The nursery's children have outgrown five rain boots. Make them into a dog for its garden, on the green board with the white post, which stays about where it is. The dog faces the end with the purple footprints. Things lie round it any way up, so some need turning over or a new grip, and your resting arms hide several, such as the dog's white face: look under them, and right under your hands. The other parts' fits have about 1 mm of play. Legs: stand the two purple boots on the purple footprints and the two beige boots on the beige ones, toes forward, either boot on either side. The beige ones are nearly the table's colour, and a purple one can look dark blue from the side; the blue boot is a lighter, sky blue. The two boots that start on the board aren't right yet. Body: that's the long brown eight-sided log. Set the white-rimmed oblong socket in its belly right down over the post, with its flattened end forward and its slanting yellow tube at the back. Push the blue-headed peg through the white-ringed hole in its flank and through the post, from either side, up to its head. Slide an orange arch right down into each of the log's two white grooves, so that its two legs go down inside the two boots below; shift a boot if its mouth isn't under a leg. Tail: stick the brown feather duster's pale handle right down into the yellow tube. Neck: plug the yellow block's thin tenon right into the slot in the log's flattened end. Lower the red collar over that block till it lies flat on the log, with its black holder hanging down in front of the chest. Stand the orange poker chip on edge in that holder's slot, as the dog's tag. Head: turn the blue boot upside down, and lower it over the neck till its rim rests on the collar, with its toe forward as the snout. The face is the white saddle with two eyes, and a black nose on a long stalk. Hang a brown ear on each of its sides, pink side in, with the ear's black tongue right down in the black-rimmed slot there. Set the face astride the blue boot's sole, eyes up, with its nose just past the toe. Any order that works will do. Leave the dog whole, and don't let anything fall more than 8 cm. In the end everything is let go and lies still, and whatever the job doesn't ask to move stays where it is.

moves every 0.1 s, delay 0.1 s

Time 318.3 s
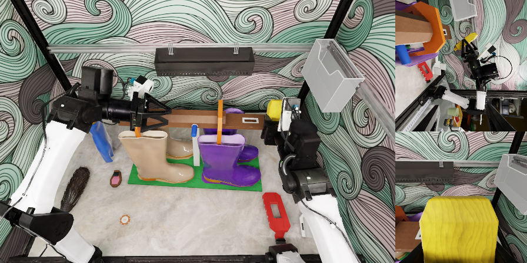C550 R560627367505517598600499495066 L483613351597526505526406478057

R495477514516503501490 L528499504514507498500
R493479516517503500490 L531499502515508497500
R492482515516503500490 L530499502514507497500
R490484517517503500490 L522498502511505498500
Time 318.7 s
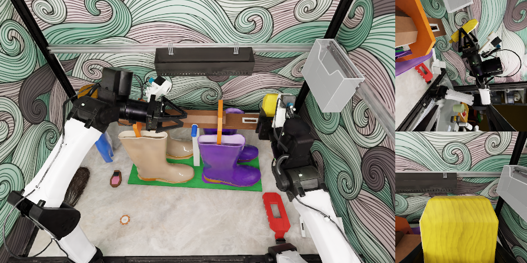C550 R556624371505508600600500495066 L493615349597525496523408468057

R489483517518503500490 L508495506509501498500
R487483517520503500490 L501492507507499498500
R487484516520503500490 L500492506506498498500
R494483509517504501490 L500493506506498498500
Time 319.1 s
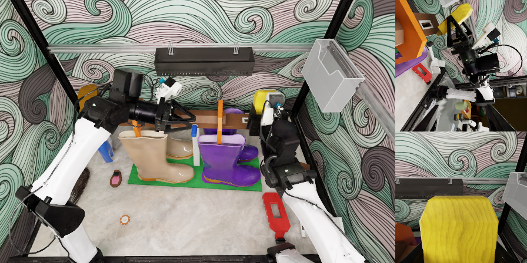C550 R550626377503499600600499497066 L497616349597525493521409464057

R495482506517504501490 L500493506506498499500
R496481504517504501490 L500495505504499499500
R495485504516503501490 L499496504503499499500
R498489503512503501490 L500500503
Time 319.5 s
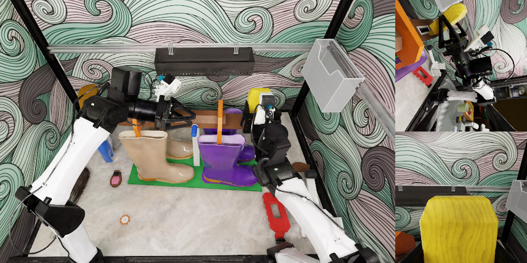C550 R546625380503489599600498497066 L497614349597524495520411460057

R500491501511503502490 L500503503
R501492499510503502490 L500503502
R500496499509503502490 L500504501
R500499500508503501490 L500504501
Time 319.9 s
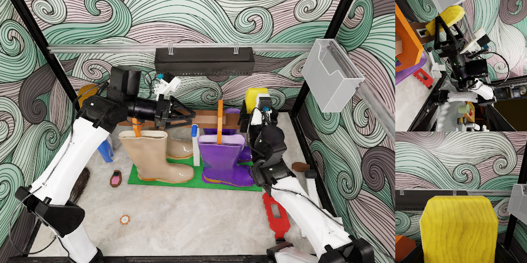C550 R545625380503483599600499496066 L497613350597523496519411459057

R500500501508502501490 L500504501
R501497500507502501490 L500503500
R502495499507502501490
R502492498506502501490
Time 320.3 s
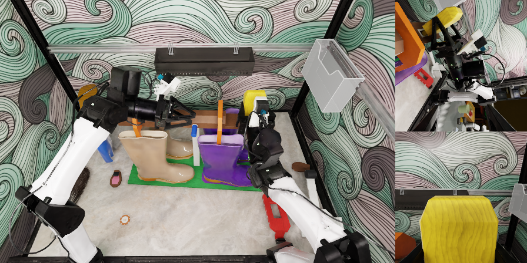C550 R544627381503481598600499496066 L497614350597523496520411459057

R502494498506502501490
R502495499505502501490
R502496499504502501490
R502496499503502501490
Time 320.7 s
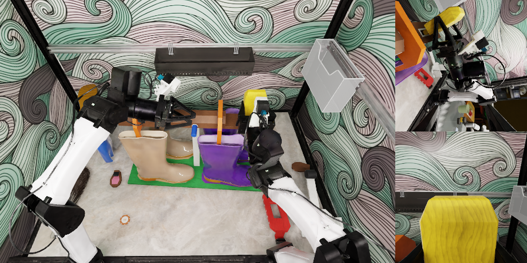C550 R544626381504479598600499496066 L497614350597524496520411459057

R502496499503502501490
R502497499
hold
hold
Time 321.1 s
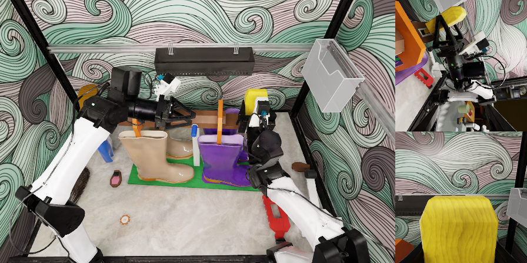C550 R545625381506476597600500494066 L497614350597524496520411459057

hold
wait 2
R499502501
R498504502
R498505503498499500490
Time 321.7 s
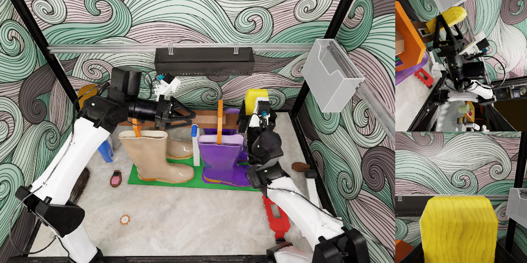C550 R545625381506476597600500494066 L497614350597524496520411459057

R498505503
R499504502
R500505501
R500506501
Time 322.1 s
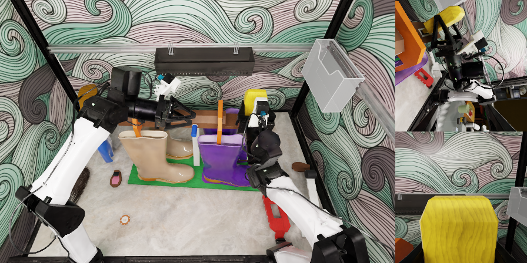C550 R545626381506477597600500494066 L497614350597524496520411459057

R500505500
R500504500
R501503500
R501505500
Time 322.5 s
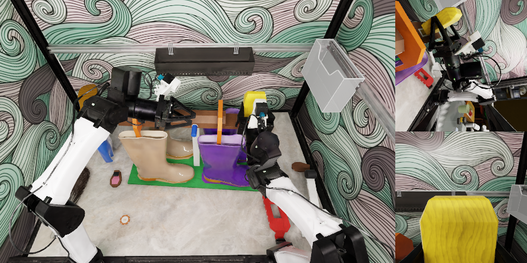C550 R545628381506478597600499494066 L497614350597524496520411459057

R501508500
R500509500
R500508500
R501504500
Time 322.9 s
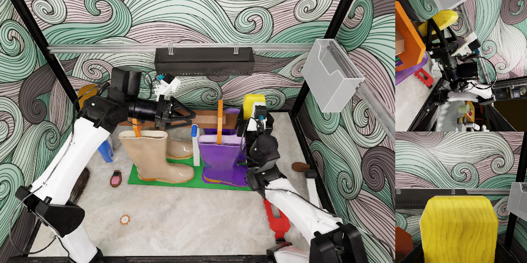C550 R545632381506479597600499494066 L497614350597524496520411459057

R501503499
R501504499
R501503500
R500503500
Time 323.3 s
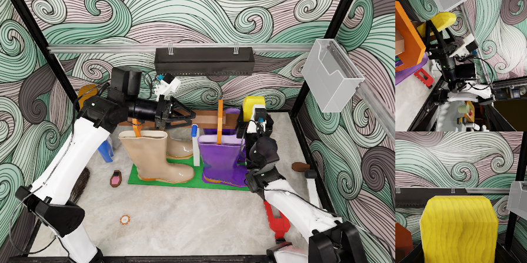C550 R545633381506477597600499493066 L497614350597524496520411459057

R500503501
R500503501
R500503501
R500504501
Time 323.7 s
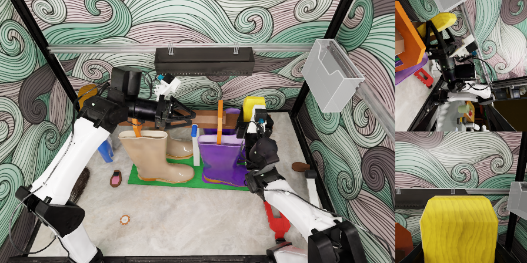C550 R545633381506476597600500493066 L497614350597524496520411459057

R500503501
R500503501
R500503501
R499503501
R499503501
R499503501
R499503501
R499503501
R498503501
R499502501
R499502500
R499501500
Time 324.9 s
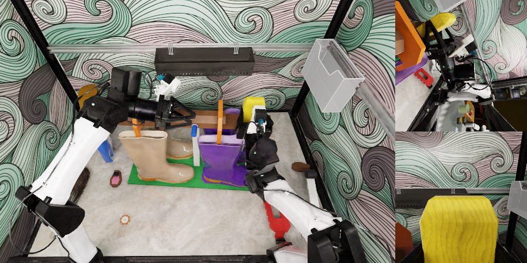C550 R545634381506477597600500494066 L497614350597524496520411460057

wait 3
R500499501
R501499501499501501490
R501498501
R501498501
R502498501
R502498501
R502498501
R502498501
R502497501
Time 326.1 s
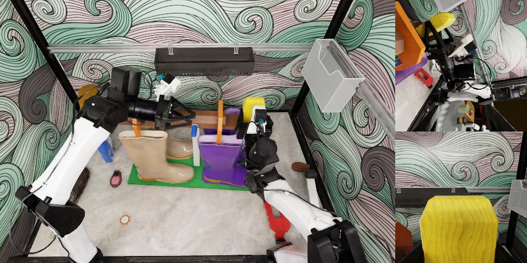C550 R545634381506478597600501494066 L497614350597524496520411460057

R502497500
R502497500
R502498500
R502498499
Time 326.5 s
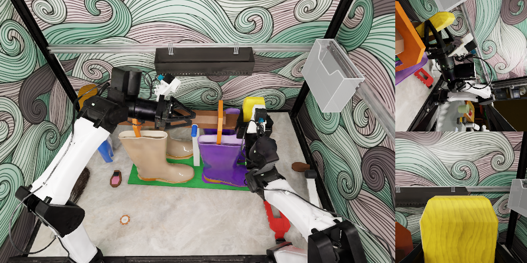C550 R545634382506479597600501494066 L497614350597524496520411460057

R502498499
R501498499
R501498499501501500514
R501498499501501500514
R501498499501500500512
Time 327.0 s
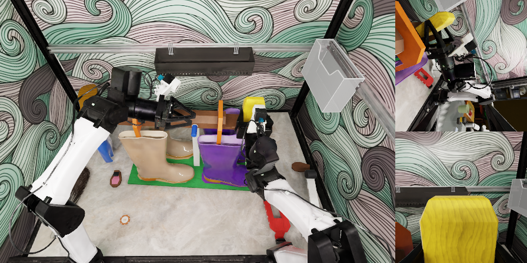C550 R545634382506479597600501494072 L497614350597524496520411460057

R500498499
R500498500
R500498499
R500498500
R500498499
R500498499
R500498499
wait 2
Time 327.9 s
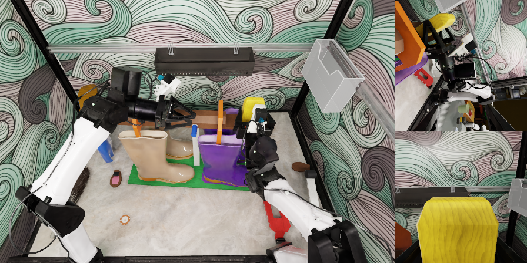C550 R545634382507478597600501493078 L497614350597524496520411460057

hold
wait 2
R499504486
R497507472
R497511459
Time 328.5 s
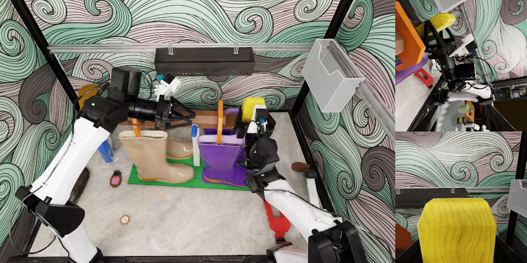C550 R545634380506478597600502494078 L497614350597524496520411460057

R497513455
R506515466494502500500
R514518479487503499500
R520523486481504498495
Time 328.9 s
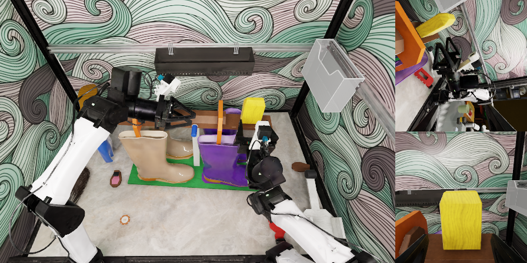C550 R544633366505475597600503496078 L497614350597524496520411460057

R521531487476503498495
R523535485473502499493
R523537482472502500495
R520545479470500501493
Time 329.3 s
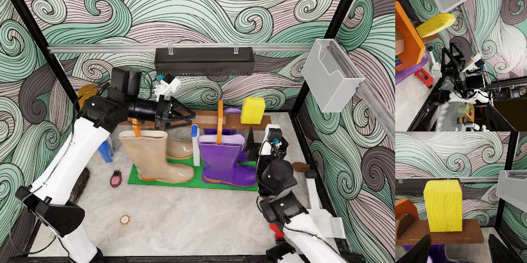C550 R552636360509491599600502492071 L497614350597524496520411460057

R516553478468499501495
R512561478466498501494
R508563478466497501500
R504551483473497501500
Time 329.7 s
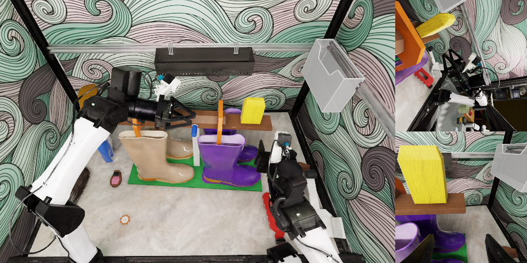C550 R558647354510515598600500490063 L497614350597524496520411460057

R503549482475497502495
R503548481475497502495
R503537483480498503500
R503538481479498503500
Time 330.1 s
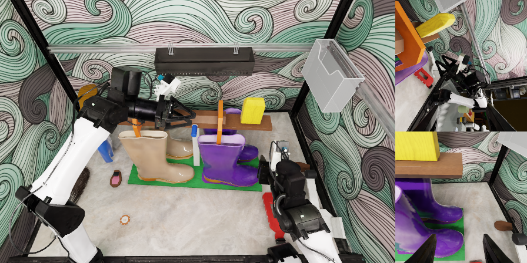C550 R560661349508538592600497492058 L497614350597524496520411460057

R502540479478498503500
R502533482481498503500
R502536480480498503492
R503539477478498503492
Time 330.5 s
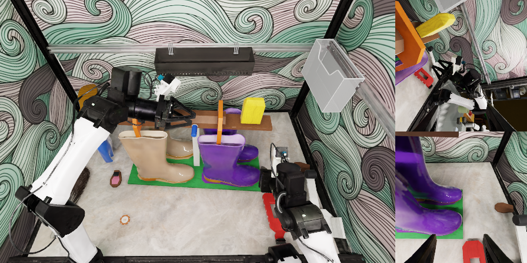C550 R562670345507554584600497494056 L497614350597524496520411460057

R502533480481498502500
R502538478478498502500
R502542476476497501500
R502537479479498501500
